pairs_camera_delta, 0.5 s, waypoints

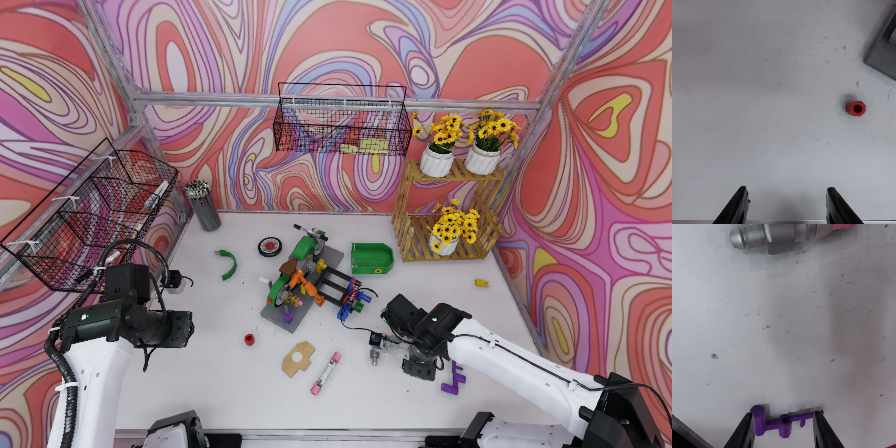R 195 325 712, 10 56 82, 28 -81 52, 35. L -343 231 646, -3 37 93, 100 2 2, 46. Camera 818, 2 -70 -72

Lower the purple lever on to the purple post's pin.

R: position x=+48 y=+32 z=-10 rotation rx=-11.3 ry=+3.8 rz=-4.4 grip=-1 | L: position x=+0 y=+1 z=+0 rotation rx=+0.0 ry=-0.2 rz=+0.2 grip=+2
